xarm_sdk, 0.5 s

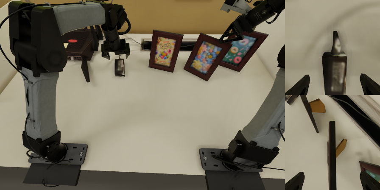R 433 -325 202, 18 49 -85, 78 -60 -18, 92. L 459 144 66, 21 2 -98, 13 -99 1, 88. Camera -45 -9 509, 53 3 -85, 4 -100 -1
right.set_servo_cartesian([433.1, -324.7, 202.5, -168.0, -29.4, 46.6])
right.set_gripper_position(850)
left.set_servo_cartesian([459.4, 144.2, 66.1, 179.5, -12.0, 7.7])
left.set_gripper_position(810)

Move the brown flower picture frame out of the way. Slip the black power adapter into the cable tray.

right.set_servo_cartesian([437.6, -304.0, 172.8, -168.9, -29.5, 47.6])
left.set_servo_cartesian([462.6, 144.3, 50.3, 179.9, -12.1, 8.1])
left.set_gripper_position(804)
